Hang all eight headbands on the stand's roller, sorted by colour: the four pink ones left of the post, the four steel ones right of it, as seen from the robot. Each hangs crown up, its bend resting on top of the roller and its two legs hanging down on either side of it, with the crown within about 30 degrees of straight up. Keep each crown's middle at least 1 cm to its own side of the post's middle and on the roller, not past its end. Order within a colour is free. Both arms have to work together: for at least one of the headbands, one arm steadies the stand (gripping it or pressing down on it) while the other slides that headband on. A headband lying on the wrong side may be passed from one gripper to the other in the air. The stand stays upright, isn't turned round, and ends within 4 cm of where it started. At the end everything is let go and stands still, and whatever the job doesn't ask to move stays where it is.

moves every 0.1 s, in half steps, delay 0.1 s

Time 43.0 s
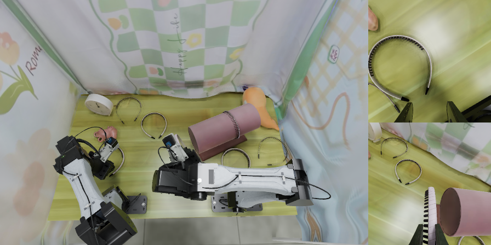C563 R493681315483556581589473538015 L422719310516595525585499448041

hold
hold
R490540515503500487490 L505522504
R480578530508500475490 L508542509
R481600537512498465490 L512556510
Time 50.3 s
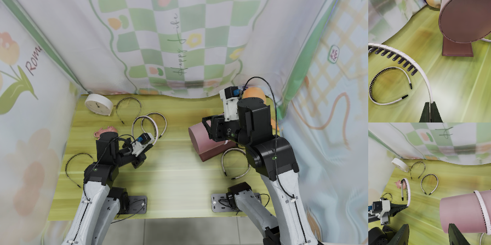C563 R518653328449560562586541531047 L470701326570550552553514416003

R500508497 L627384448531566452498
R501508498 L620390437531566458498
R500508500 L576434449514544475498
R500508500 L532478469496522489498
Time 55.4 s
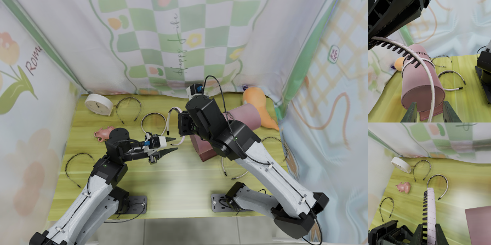C563 R496660335452564561587540527016 L491679318595517526522521405031

R490514478497500482490 L453490530470484504500
R483528459506500460490 L465500562454474505510
R478532452514500444490 L472516584440464509510
R481544449536500436490 L471534601429452512505
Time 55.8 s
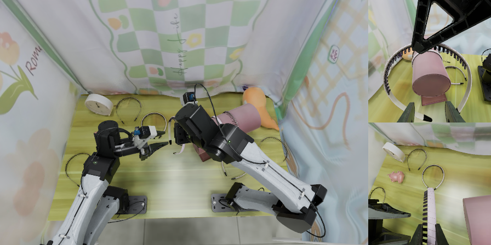C563 R493667328460573556591526531016 L483677324591525532532505405039

R490554454555500439490 L463546611425442517500
R504566461564498447490 L453556610424436521500
R515570468565496453490 L444560610425432525500
R504546474540494471490 L432564616431426531500
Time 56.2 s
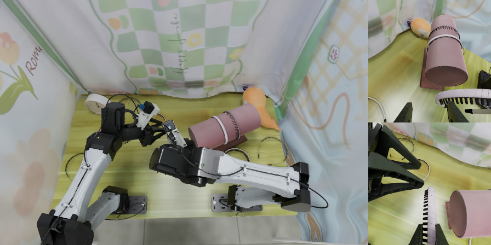C563 R490678316479567572591486540016 L480684338580549535553471420042

R505504504529504491490 L429576597430428532500
R501484514519508503490 L423584584430428535500
R499490510511504502490 L418588577432426536500
R499494504507502501490 L410590568435426542500
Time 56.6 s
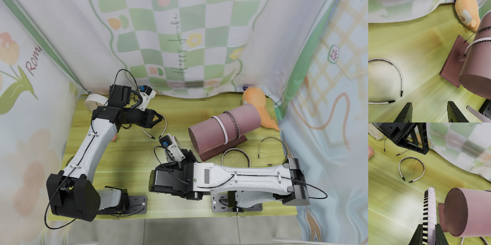C563 R491682314482559579588474539016 L471695353557575533580458457042

R499496504 L407590559437428546500
R499496502 L399592550440430551500
L394592543443430557500
L399584532450438558500
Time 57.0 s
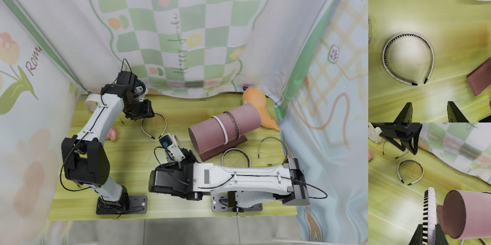C563 R491681315483557580589474538016 L459708361529594515596471498042

L404574523459444557500
L430548514476460540500
L451526508489474528500
L467512501496484517500
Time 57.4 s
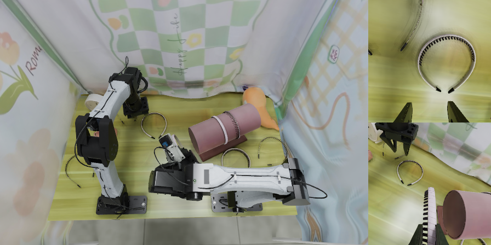C563 R491681315483557581589473538016 L449717365506600499597494523042

L477510499495490512500
L480514496495492509500
L481514497496492507500
L485514495495494506500
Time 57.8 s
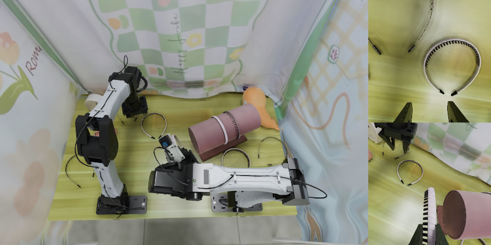C563 R491681315483557581589473538016 L448717366502600500596498526042

L490514494495496503500
L495510496
L498506496
L500504494
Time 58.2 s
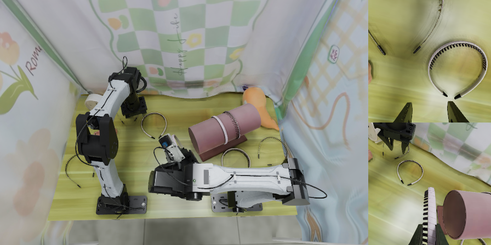C563 R491681315483557581589473538016 L446718366500600499596500529042

L500504494
L500504494
L500504494
L501502496
L501502496
hold
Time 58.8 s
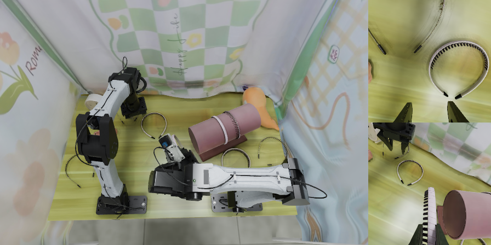C563 R491681315483557581589473538016 L446719365500600498596500529042

hold
hold
hold
R494542516505500488490 L501520498
R487582531511498475490 L503540497
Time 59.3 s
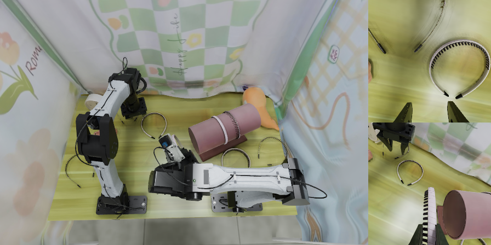C563 R490682315482556581589474538016 L446720365500600497596501529042

R499604538513498461490 L502556494
R515598544515498455490 L502558494500502500500
R534558543512498468490 L504558493
R551530539509498474490 L504558495
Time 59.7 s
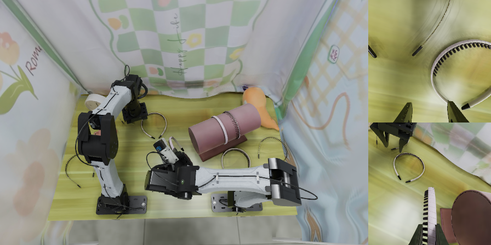C563 R488698319488555583585463537016 L445728363500600497596501529042

R556498533507498482490 L505550497
R552476529506498490490 L504542498
R537452521504498493490 L506532502
R527440515504496493490 L505530504
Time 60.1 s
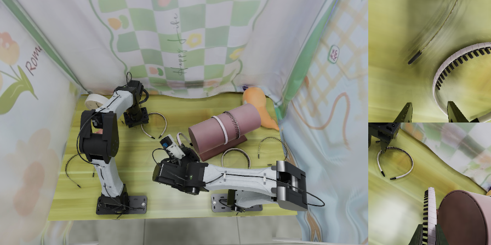C563 R495698324492553584583456536016 L445736362500600497596501529042

R516426509501496496490 L505530504
R506410508 L505530504
R506424511 L505526504
R509444511 L506522505
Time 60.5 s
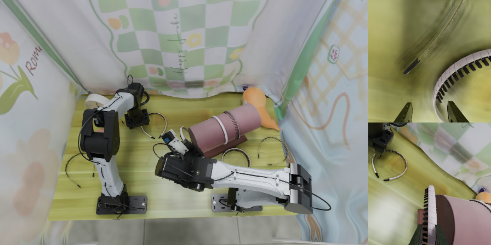C563 R497689325492553584581454537016 L445740362500600497596501529042

R525464514500500506490 L505514504
R537472519498500509490 L505510504
R547478522493500520490 L505508504
R550492522489498528490 L505506504
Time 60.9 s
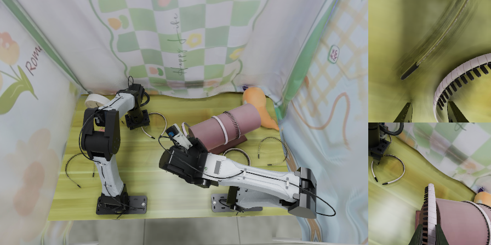C563 R501684327490554583584460536016 L445741362500600496596501529042

R551508518484496531490 L505508504
R545518512480492536490 L505508504
R542524512478488534490 L504506501
R539526510478486534490 L504506501
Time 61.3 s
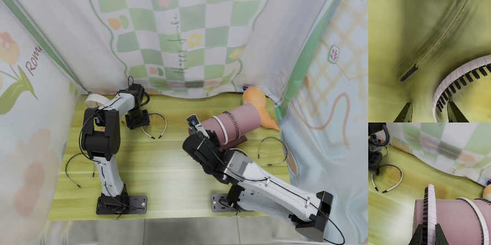C563 R511683332482556581593482533016 L445741363500600497596501529042

R541526511483482525490 L504506501
R542524512489478519490 L504506501
R535522512494476510490 L504506501
R528518508498474506490 L503506500
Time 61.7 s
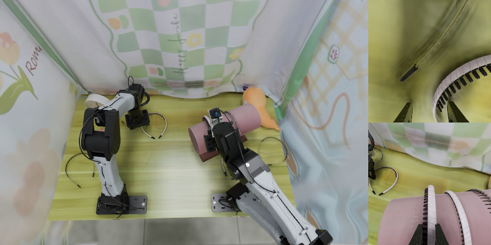C563 R524686337477560577595499530016 L445741363500600497596501529042

R504510501500474503490 L502506501
R490506496502476501490 L502506501
R482502493503480500490 L504506501
R487502494503486500490 L504506501
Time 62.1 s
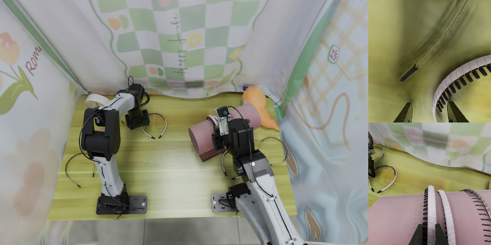C563 R527687338471559575594501535016 L445741363500600497596501529042

R493502496502490501490 L504506501
R494502498502492501490 L504506501
R494502498502494501490 L504506501
R497500497 L502506501
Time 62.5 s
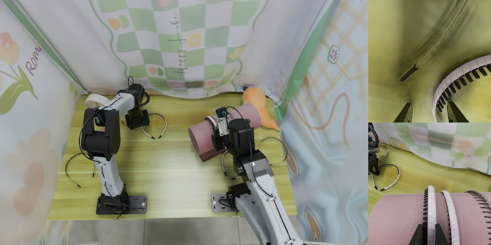C563 R526687338468559574592501539016 L445741363500600497596501529042

L502506501
L504506501
L504506501
L504506501
